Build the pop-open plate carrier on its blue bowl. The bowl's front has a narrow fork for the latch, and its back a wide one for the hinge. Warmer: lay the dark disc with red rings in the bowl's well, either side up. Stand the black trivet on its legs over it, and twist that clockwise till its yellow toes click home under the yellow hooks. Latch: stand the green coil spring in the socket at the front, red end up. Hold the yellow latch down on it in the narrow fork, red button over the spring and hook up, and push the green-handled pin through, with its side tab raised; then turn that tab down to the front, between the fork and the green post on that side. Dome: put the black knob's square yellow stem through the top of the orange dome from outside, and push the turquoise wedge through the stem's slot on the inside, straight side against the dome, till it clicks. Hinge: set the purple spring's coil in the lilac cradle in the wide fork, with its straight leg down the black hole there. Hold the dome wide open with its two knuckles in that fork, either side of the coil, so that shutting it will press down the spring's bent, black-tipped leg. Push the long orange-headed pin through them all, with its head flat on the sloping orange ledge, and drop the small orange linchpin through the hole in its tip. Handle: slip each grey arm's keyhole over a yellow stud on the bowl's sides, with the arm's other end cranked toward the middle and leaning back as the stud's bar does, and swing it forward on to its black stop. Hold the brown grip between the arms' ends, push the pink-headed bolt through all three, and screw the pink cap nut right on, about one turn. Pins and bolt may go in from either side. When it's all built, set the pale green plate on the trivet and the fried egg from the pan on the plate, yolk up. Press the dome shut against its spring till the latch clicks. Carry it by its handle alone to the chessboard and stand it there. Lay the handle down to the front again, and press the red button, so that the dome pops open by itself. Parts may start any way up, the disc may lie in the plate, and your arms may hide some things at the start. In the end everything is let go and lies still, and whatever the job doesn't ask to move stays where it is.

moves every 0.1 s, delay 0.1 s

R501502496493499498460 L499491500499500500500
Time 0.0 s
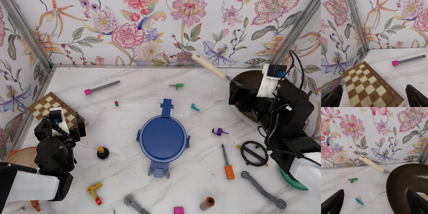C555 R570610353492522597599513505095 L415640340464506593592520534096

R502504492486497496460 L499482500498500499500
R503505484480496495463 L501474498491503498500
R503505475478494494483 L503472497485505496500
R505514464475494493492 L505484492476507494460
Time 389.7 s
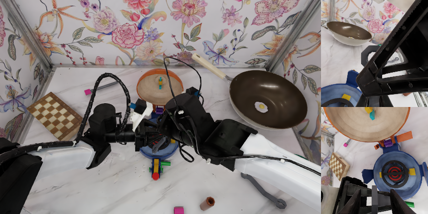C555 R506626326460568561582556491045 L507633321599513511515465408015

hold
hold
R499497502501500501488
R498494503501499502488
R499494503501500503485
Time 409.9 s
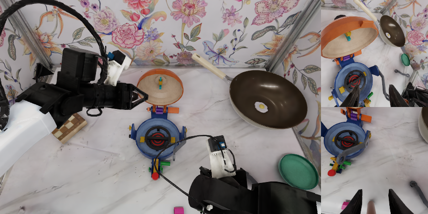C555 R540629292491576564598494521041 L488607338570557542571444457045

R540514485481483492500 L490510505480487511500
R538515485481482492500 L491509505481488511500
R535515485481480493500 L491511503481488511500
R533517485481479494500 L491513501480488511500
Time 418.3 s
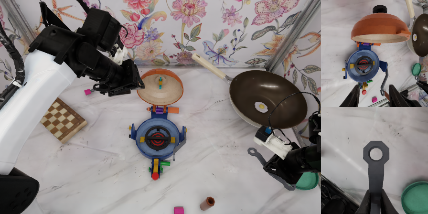C555 R582642299473595516574510567016 L484607342543585532589455501045

R441447521503499531490
R443457521503501528490
R448465521502502526490
R452470522502503523490
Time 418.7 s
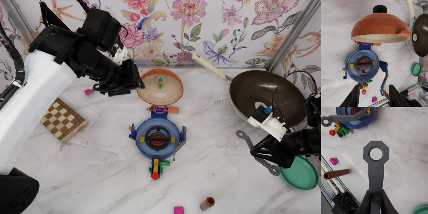C555 R567629305450585517567525570016 L484607342543585532589455501045

R466475519503503518490
R466477523505503517490
R463479525506503517490
R456479528507502519490
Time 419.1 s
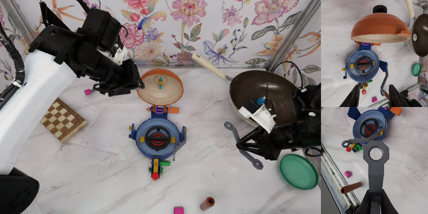C555 R556624309438576518564536569016 L484607342543585532589455501045

R466483523505502516490
R466487524505503517490
R463488525505502517490
R455489527506501519490
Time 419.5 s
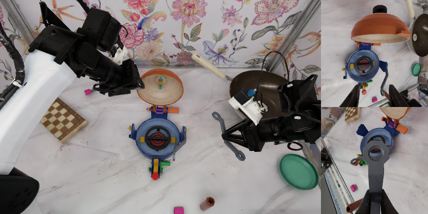C555 R546622314429567521560541569016 L484607342543585532589455501045

R465486523506501516490
R465486526507502517490
R462486527508502518490
R454488528509501519490
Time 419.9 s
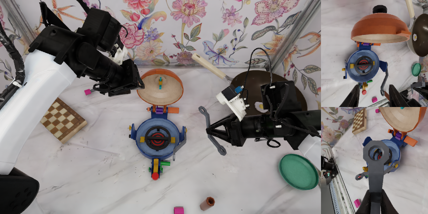C555 R536623319421557523555548569016 L484607342543585532589455501045

R464486523508500516490
R465484526509501517490
R462483526510501518490
R455487527511501520490
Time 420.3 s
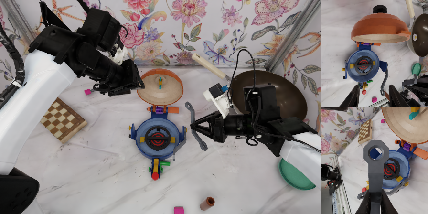C555 R525624324415546525549553569016 L484607342543585532589455501045

R464485521510500516490
R466482523511502517490
R463479525513503518490
R457484526513503520490
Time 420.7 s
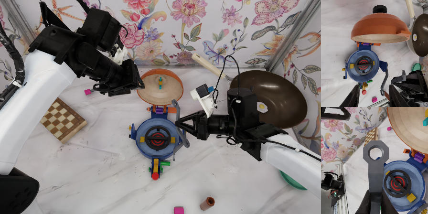C555 R512627328409533526541558570016 L484607342543585532589455501045

R466485520511502516490
R468480522513504518490
R469475522514504520490
R467479522514504520490
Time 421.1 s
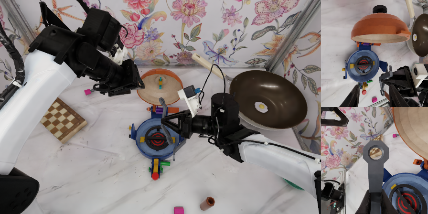C555 R503630332406523526535561571016 L484607342543585532589455501045

R474481515511503516490
R479476513511503513490
R482471513512503510490
R481474512511503508490
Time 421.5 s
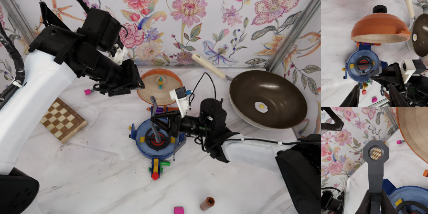C555 R495632334405513527529563572016 L484607342543585532589455501045

R482478512509503507490
R485481512508503506490
R490481511508503506490
R490481510507502505490
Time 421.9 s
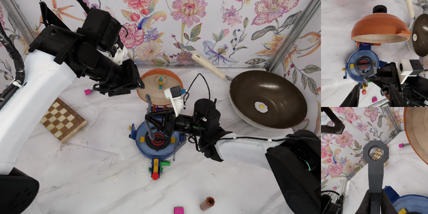C555 R491632336405510528528562573016 L484607342543585532589455501045

R489481509507502505490
R487481510507502505490
R487484509507502505490
R490484508507502505490
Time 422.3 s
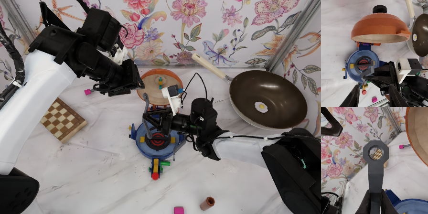C555 R488632337405510529528562574016 L484607342543585532589455501045

R493483508507502505490
R495480507507502505490
R495479507507502505490
R495479507507502505490
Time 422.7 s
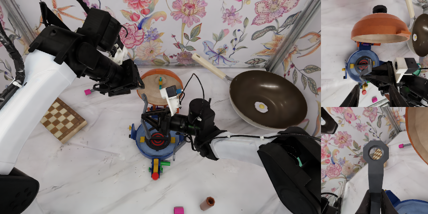C555 R488633337405510529529562573016 L484607342543585532589455501045

R495479507507501505490
R496482506507501505490
R498489504505501503490
R499496501
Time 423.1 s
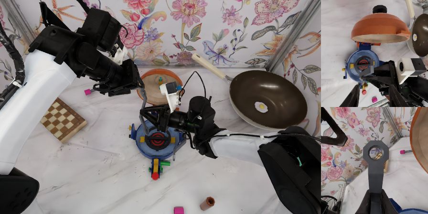C555 R487628339405505530527559576016 L484607342543585532589455501045

hold
hold
hold
hold
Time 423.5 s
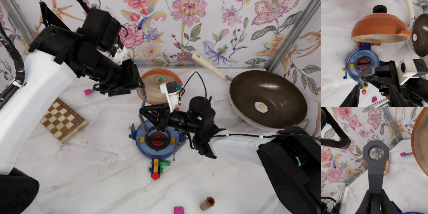C555 R486627339405504531527558577016 L484607342543585532589455501045

L501502504502498501500
L502503508504496503500
L506506509504497501500
L508510509
L507515508
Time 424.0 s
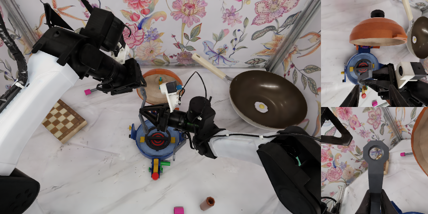C555 R486627339405504531527558577016 L485606344542584536590455500045

L507517508
L507520508499499500500
L506522507
L506521507498499500500
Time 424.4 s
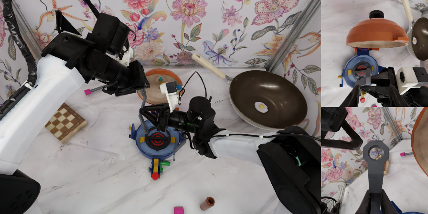C555 R486627339405504531527558577016 L487609346542583537589455500045

L506521506
L504517504
L504519503497499501494
L503520503496499502494
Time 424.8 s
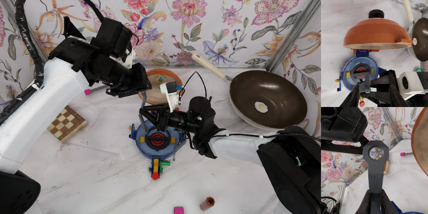C555 R486627339405504531527558577016 L489612347542583537589454499043

L503519502496499502500
L502521502495499502492
L502522502495499502492
L501523501494499503489
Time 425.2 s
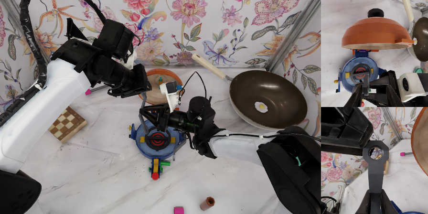C555 R486628339405504531527558577016 L490613347543583537589454499035

L501523499494499503493
L500521499495499503500
L500519499495500502500
L500517499495499502500
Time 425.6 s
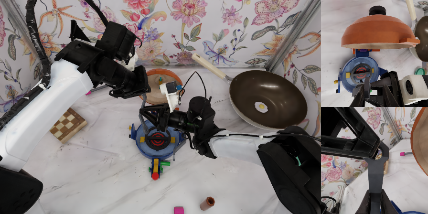C555 R486628339405504531528558577016 L490615347542584536589455500026

L500516500496499502500
L500516500496499502500
L499516500496499502500
L499514500496499502500
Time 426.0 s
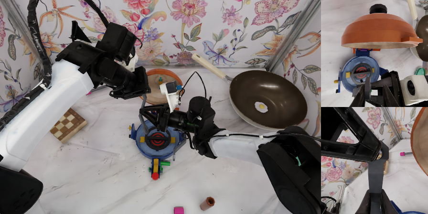C555 R486628339405504531528558577016 L490616347541584535590456500026

L500510500497499501500
L500505500
hold
hold
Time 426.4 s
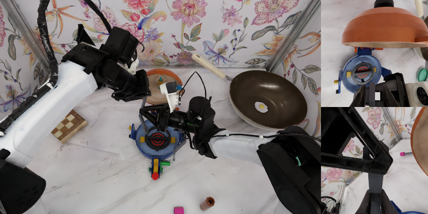C555 R486628339405504531528558577016 L490619347540586532590457502026

hold
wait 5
L500499500501500500473
L500499500501500500473
L500498500500500500491
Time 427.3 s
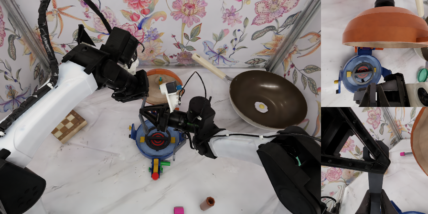C555 R486628339405505531528558577016 L489620347539586533590458503006

L501497499500501499495
L501497499500501499495
L500497500500501499495
L500497500
L500497500
L501497499
L501497499
L501497499
L501497499
L501498499
L501498499
L501498499
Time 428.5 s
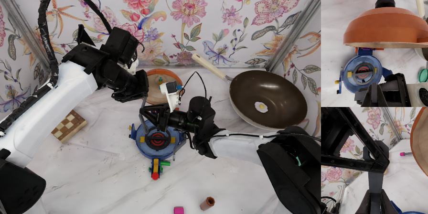C555 R486628339405504531528558577016 L489620347539586533591458502006

L501498499
hold
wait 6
R500502500499500500521
R500502500499500500521
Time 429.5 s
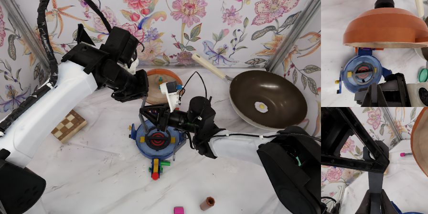C555 R486627339405504531527558577017 L490619347540586533590457502006

R500502500499500500517
L497502503501498502495
L495503503502498503495
L495503504502497503495
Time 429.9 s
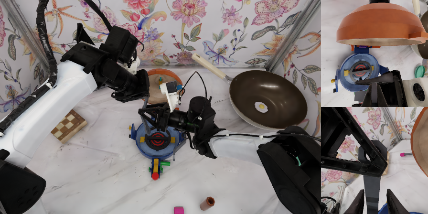C555 R486627339405504531527558577035 L491618346543585531589454501006

L495503503502498503495
L496503503501498502495
L498502502
L499502501
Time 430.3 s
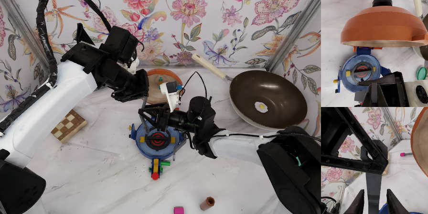C555 R486627339405504531527558577035 L490619347541585532590456502006

hold
hold
hold
L501498500
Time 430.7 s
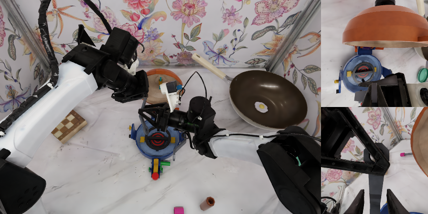C555 R486627339405504531527558577035 L490620347540586532590457503006

L501498500
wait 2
R504500498500499500500
R508500495501497500500
R515499492501497500500 L493497501
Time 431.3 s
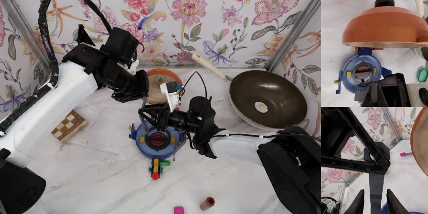C555 R486628339405504531527558577035 L490620347540586532590457503006

R520496488501497500500 L487496503
R527490489503498501500 L485493501502500507495
R530481487505498502500 L484491500503501514495
R530479488506499502500 L482490499504502520495
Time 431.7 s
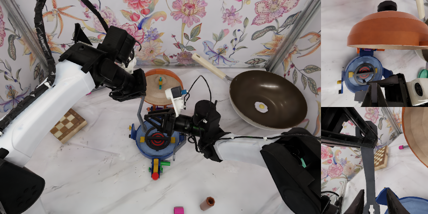C555 R493631336405507529527561574035 L487618348537586534591460503006

R530481488505499502500 L478494502504503523495
R526484489505499501500 L474512503501502527495
R524486490505499501500 L470525505499501529495
R519486493505500501500 L475536507499501530495
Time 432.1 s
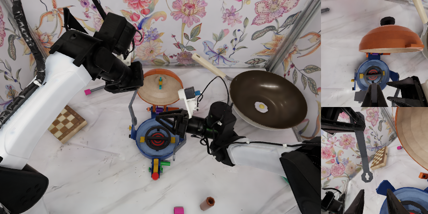C555 R501629334405506530527561574035 L482612349524588541596474499006

R515488495505501501500 L483539509501501529495
R510489497505501501500 L490534508500501522495
R506490497505500501500 L496535508499501516495
R504489497505500501500 L499532510499500510495
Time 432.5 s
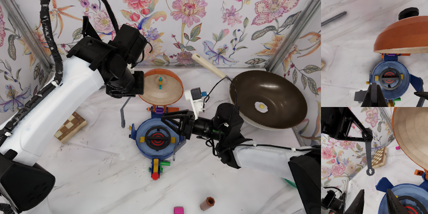C555 R505629333405506531528561574035 L479619349505590542600496497006

R504488497505500501500 L501531510499500507495
R504488498505500501500 L502527509499500506495
R504487498505500501500 L503524508499500505495
R503489498505500501500 L504522507498500504495
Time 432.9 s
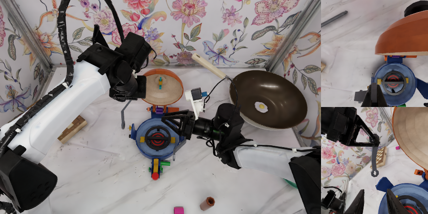C555 R505628333405506531528561574035 L479623351502590543600498498006

R502493499504500500500 L505523505498500504495
R501498499 L505524505497500504495
L503523504497500505495
L503522504497500505495
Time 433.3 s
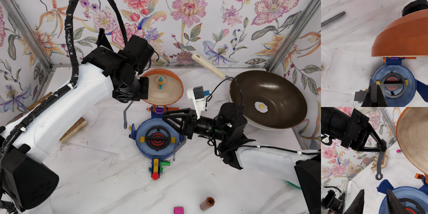C555 R506626332405504531528558577035 L481626352503590544600499497006

L503522503497499504495
L502520503497499504495
L500520502497499504495
L499519502497499504495
